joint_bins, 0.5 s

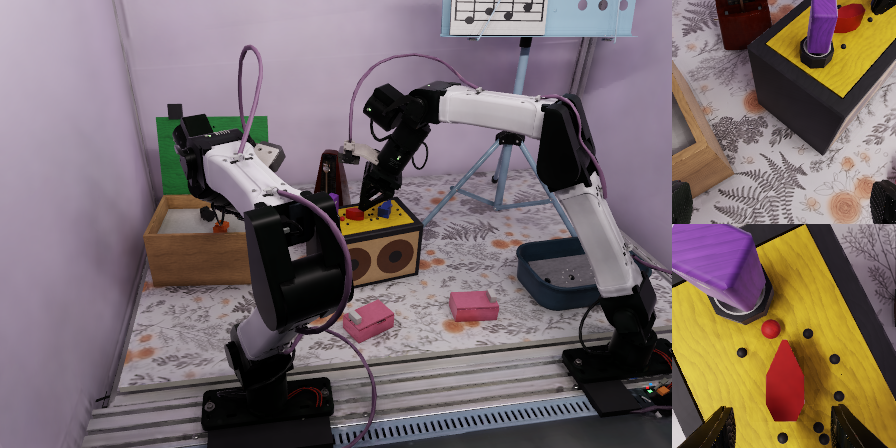R joints 44 124 122 -62 -15 -29, 349 85 175, 12 47 -88, 97 -26 0, 37. L joints 21 53 53 -57 42 46, 242 277 233, 62 -48 -62, -61 -79 1, 71. Camera -568 289 688, 84 -13 -52, -15 -99 1

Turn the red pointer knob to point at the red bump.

129 130 125 133 128 129 99 128 128 128 128 128 128 197
